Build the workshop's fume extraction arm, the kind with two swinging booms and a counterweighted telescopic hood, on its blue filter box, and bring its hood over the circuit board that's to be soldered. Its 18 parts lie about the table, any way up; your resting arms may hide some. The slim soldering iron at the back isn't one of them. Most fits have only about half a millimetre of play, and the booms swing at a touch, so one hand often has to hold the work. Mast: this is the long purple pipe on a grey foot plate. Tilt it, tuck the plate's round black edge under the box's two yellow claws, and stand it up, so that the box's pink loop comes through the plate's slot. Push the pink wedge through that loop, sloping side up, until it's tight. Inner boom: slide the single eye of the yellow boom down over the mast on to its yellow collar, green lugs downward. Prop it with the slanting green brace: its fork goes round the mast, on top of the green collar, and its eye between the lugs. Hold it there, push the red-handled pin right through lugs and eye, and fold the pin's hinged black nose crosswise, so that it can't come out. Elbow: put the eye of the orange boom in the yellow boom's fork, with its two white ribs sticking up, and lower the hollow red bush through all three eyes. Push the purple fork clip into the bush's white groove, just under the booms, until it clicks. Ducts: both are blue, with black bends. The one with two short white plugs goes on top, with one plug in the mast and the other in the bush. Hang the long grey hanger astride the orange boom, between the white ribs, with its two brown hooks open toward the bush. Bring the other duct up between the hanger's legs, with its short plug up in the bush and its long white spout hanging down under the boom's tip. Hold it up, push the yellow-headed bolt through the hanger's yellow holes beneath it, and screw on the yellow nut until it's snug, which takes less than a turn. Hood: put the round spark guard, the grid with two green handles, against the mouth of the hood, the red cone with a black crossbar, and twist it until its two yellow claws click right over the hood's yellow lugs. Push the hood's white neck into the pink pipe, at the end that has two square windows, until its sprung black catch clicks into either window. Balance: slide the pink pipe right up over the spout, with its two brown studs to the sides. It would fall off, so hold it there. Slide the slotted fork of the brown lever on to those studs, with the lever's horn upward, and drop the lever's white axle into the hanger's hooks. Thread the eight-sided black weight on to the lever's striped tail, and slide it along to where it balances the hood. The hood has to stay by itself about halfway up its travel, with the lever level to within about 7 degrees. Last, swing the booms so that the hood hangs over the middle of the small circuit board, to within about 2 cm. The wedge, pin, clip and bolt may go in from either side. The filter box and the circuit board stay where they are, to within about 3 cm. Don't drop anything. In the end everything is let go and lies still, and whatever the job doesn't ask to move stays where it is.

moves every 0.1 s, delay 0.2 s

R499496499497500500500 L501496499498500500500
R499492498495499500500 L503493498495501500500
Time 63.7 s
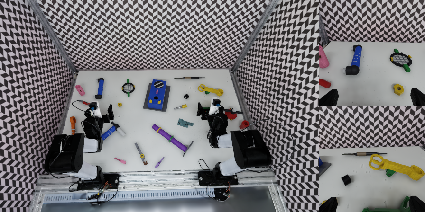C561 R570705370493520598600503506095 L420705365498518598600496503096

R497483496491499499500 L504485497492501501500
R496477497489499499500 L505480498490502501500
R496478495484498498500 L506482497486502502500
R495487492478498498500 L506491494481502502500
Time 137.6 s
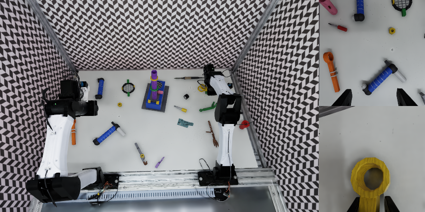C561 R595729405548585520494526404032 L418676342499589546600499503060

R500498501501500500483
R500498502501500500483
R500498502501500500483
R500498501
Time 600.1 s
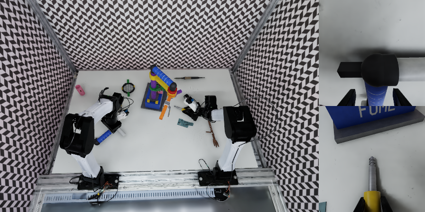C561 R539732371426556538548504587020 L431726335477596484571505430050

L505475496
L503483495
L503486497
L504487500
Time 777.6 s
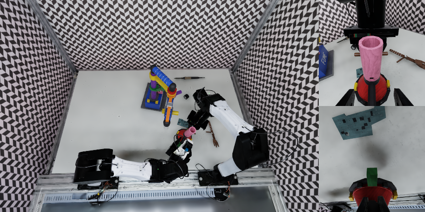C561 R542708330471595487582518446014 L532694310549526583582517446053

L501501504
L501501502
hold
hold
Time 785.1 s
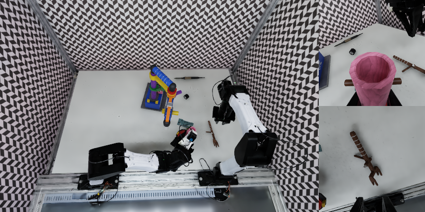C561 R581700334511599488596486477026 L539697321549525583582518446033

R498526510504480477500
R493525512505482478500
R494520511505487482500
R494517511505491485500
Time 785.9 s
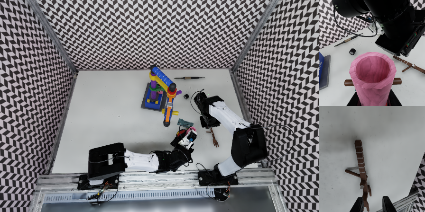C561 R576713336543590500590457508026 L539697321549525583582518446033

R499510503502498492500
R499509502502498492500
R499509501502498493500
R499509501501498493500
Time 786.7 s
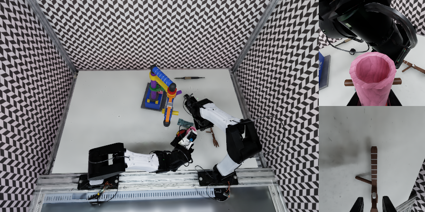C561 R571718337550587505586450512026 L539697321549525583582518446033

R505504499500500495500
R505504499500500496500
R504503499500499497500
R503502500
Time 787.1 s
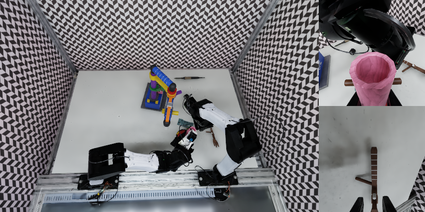C561 R571718337551586505585449512026 L539697321549525583582518446033

hold
hold
hold
hold
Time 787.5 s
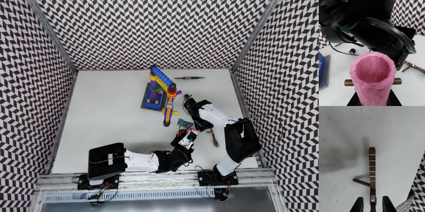C561 R572719337553585506584447512026 L539697321549525583582518446033

hold
R505508500
R510514500
R513517501500501500500
R511513504
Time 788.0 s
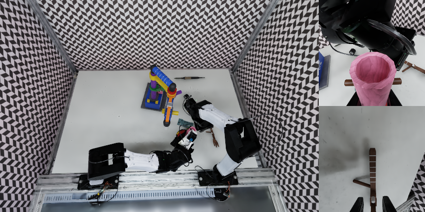C561 R572720337553584506584446512026 L539697321549525583582518446033

R508511506
R507510505
R507510504
R508509503
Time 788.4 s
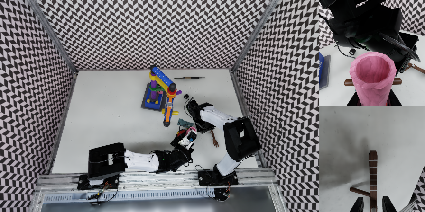C561 R575724337553584506584446512026 L539697321549525583582518446033

R506507504
R506507503
R506507503
R506507502
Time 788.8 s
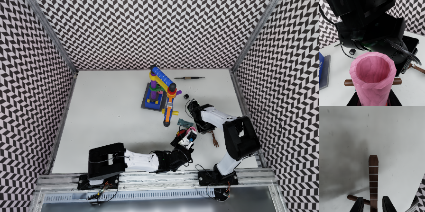C561 R577727337553584506584446512026 L539697321549525583582518446033

R505505502
R503502502
R503501501
R503501501
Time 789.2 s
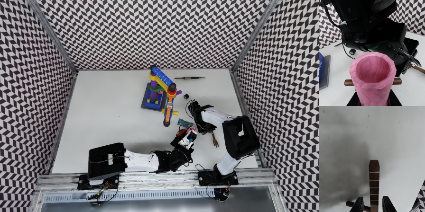C561 R578729337553584506584446512026 L539697321549525583582518446033

R503501501
R503501500
hold
hold
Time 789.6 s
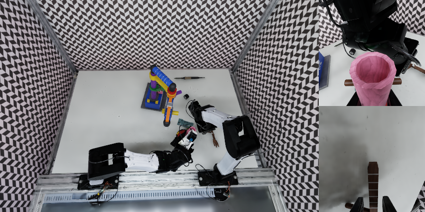C561 R578729338553584506584447512026 L539697321549525583582518446033

hold
hold
R500500500500500500474
R500500500500500500474
R500500500500500500490
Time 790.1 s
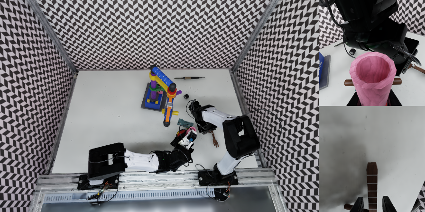C561 R578729338553584506584447512018 L539697321549525583582518446033

R500500500500500500492
R500500500500500500492
R500500500500500500492
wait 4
R500493500 L494501499497498497490
R500486500 L489503498495496494490
R495482499499501504492 L474508496496491495490
R490478501500501509492 L460513495498487498490
R487477503501502512492 L457512494500486500490
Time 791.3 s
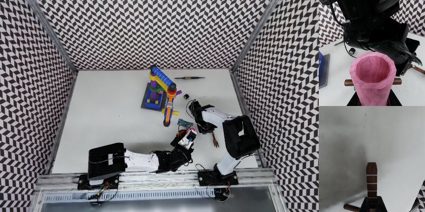C561 R579729337554584505583446512009 L538698321548525584584515447033

R482480504501503517492 L455506490503485498490
R477484504500504520492 L453502488505483496490
R477488504500503519492 L457500488506484496490
R473488507501504523492 L459501492504483490490
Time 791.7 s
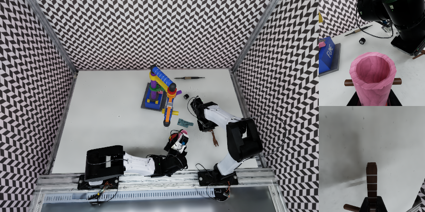C561 R577725338546589503588454510009 L527704318538526588588517457033

R470488510502505526492 L458504496503482485490
R466486515503506529492 L455511505499482484490
R463485518503506530492 L454517512497482485490
R461485518503505531492 L466512512497487489490
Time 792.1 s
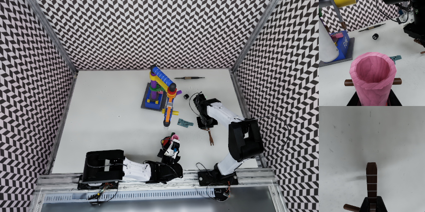C561 R571724339529596500595471506009 L517707314528521594594514469033

R461487517502505532492 L476506509499491493490
R461489514500505533492 L483501505500494497490
R460489514500504533492 L487500502501496499490
R459487514500504533492 L487500502501496500490
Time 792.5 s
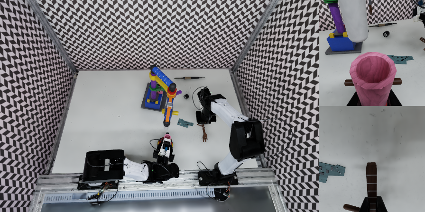C561 R564721344504600500600496498009 L511710316521521595598502478033

R458485514501503533492 L487500502501497501490
R458482514502503533492 L489499502501497501490
R458480513502504534492 L493498502
R458478513502504534492 L497498502
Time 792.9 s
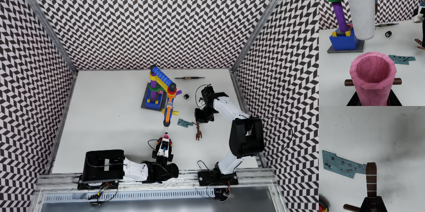C561 R556720345478597496597522492009 L509711316519521596598502480033

R459477513502505534492
R459477512502506534492
R460477512502506535492
R461478511502506535492
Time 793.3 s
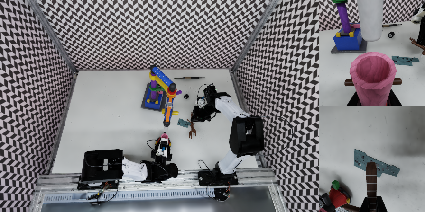C561 R548718347456590497589543488009 L507710317517521596598502482033

R462477512502507535492
R462478515502507535492
R463477517503507535492
R463478521503506535492
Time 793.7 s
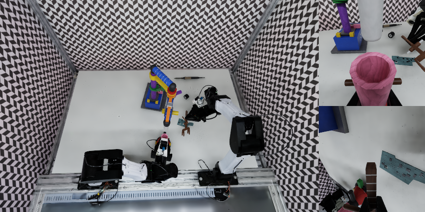C561 R538715348431573501571567480009 L507710317517521596598502482033

R463478523504505534492
R465479524504504532492
R466479523505503531492
R469477522506501528492
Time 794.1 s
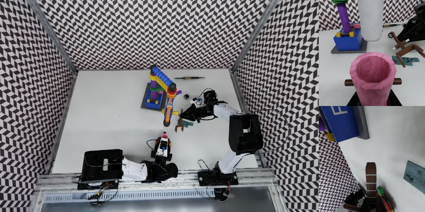C561 R531715353416553508549582471009 L507710317517521596598502482033

R472476520507500526492
R474473518508499523492
R476472514508498522492
R477470509508498520492
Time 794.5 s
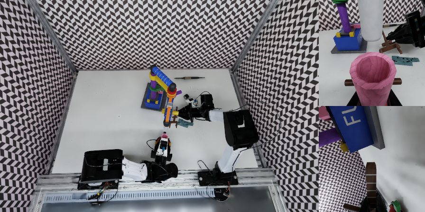C561 R524716358407535515529590467009 L507710317517521596598502482033

R479470506508497519492
R481468501509496518492
R483468498509496516492
R486469495509496514492
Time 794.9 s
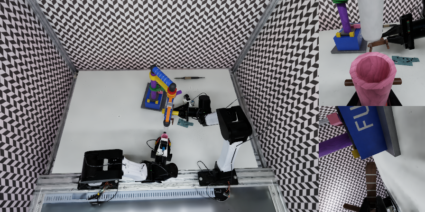C561 R519715361404520519513593465009 L507710317517521596598502482033

R487470493509495512492
R489473492508496512492
R490476490508496511492
R491480491507496508492
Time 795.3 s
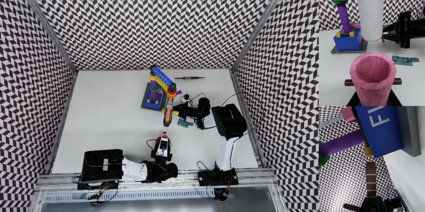C561 R516710362403509521501594466009 L507710317517521596598502482033

R493481493507496505492
R494483494508496503492
R495486495507496502492
R495487495507496502492
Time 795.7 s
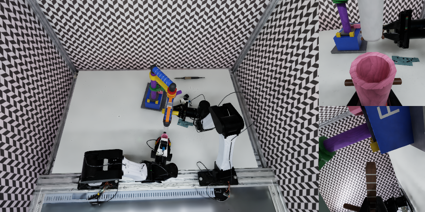C561 R515708361402503520496594466009 L507710317517521596598502482033

R494488494506496502492
R495489495506496502492
R496492496505497501492
R498495498503498500492
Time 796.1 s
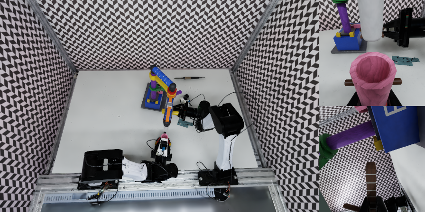C561 R514706360402501520495595469009 L507710317517521596598502482033

R499497500
R500498500
R500498501
R500498501
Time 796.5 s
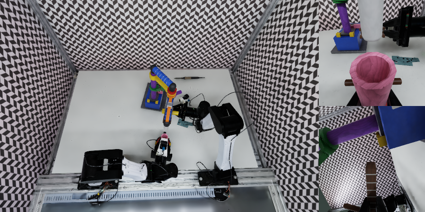C561 R514705359402500517495596471009 L507710317517521596598502482033

R500498502
R500498501
hold
hold
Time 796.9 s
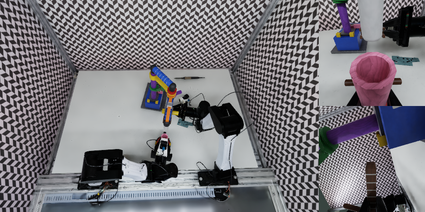C561 R514705359401500517495596471009 L507710317517521596598502482033

hold
hold
hold
hold
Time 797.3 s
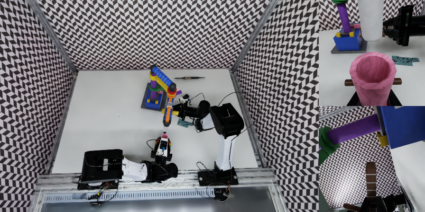C561 R514705359401500517495596472009 L507710317517521596598502482033

L501502504
L503503509499501499490
L503503513
L504505514
L504507512
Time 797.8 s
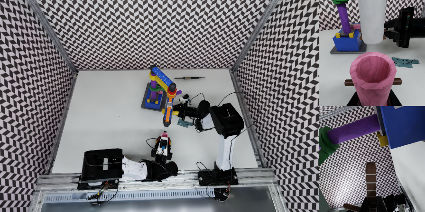C561 R514705359401500517495596472009 L508710319517520596598500482033

L504508511500502503490
L503510507500501504490
L502510509500500503490
L501509511500499503490
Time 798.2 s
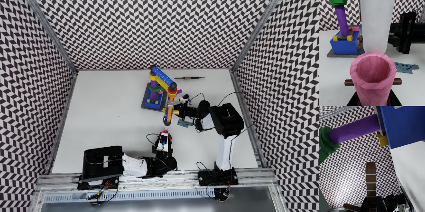C561 R514705359401500517495596472009 L509708322519520596598498481033

L500509512
L499509515500499503490
L499509517500498502490
L498509519500497502490
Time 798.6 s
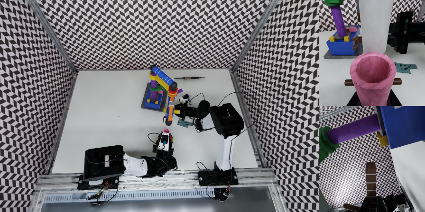C561 R514705359401500517495596472009 L510709323521521596598499479033

L496509516500496502490
L495509514500496503490
L494509513500495503490
L494508512500495502490
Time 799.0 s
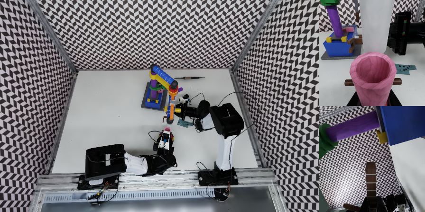C561 R514705359401500517495596472009 L511709325523521595597499477033

L494508512500495502490
L494509512500495502490
L494508511500495502490
L494507509500496502490
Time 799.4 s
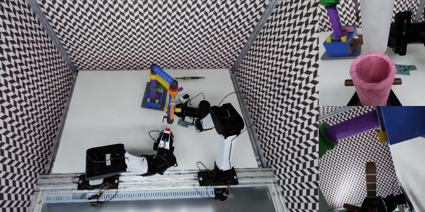C561 R514705359401500517495596472009 L511709325522521595597499477033

L497504503
L505500493
L507499490
L506500492
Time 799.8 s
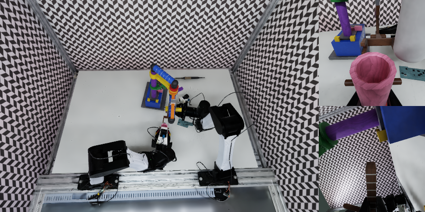C561 R514705359401500517495596472009 L507711331515521597599501484033

L503501496
hold
hold
hold
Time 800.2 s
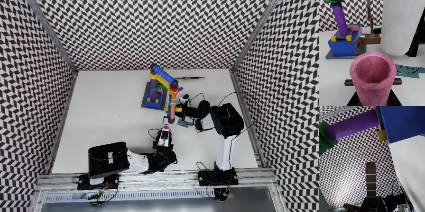C561 R514705359401500517495596472009 L509711328518521596598501482033

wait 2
R501500505 L500503500
R503500510 L500505500
R504499513500499501492 L500504500
R505499515500497500492
R507501513498494500492
R510505512497491500492 L500498500
R508509508495492499492 L503498502500499498490
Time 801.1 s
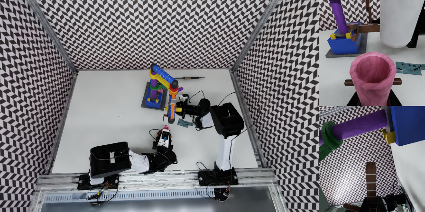C561 R513702361401498515495597475009 L509713328517522596598503482033

R505513504494494499492 L505499503500498499490
R503512501494497499492 L507499505499497499490
R502511503495498499492 L507501506499496501490
R502511504495500500492 L505502506498495502490
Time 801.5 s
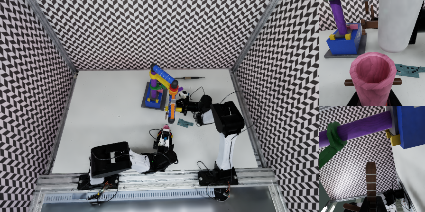C561 R515701363400498508496597475009 L511712329517521596598500483033

R502511505496500500492 L504505506498495503490
R503510505496501500492 L500505504498496503490
R502505504 L500506505498497504490
R501500502 L500506505498496504490
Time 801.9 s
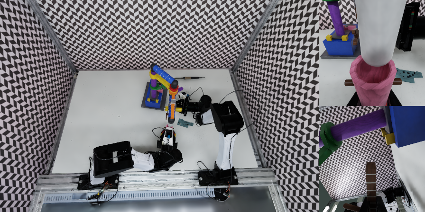C561 R515703363400499507497596472009 L514711330515522597599497486033

L500505505499497503490
L498504504499497503490
L494504504500498503490
L495503504500498503490
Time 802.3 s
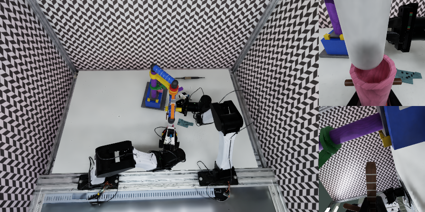C561 R516704364400499507497596471009 L516711331513523596599498487033

L495503504500498503490
L495503504500498503490
L496502503500498503490
L498501502
